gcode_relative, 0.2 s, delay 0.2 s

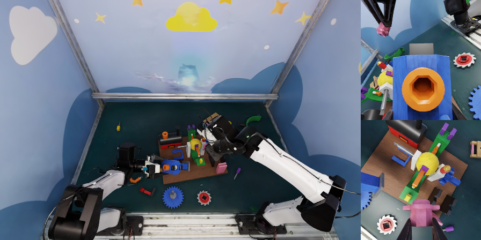R 250 -81 229, 42 25 -87, 66 -75 10, 23. L 211 108 141, 7 -98 -18, -86 3 -51, 57. Camera -132 60 879, 64 -2 -77, -1 -100 2

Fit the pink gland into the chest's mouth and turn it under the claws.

T1 G91 G1 X-23.4 Y38.6 Z-2.0 A-2.9 B1.2 C7.3 S11.3
T2 G91 G1 X0.6 Y0.3 Z1.2 A0.2 B-0.6 C0.2 S44.4
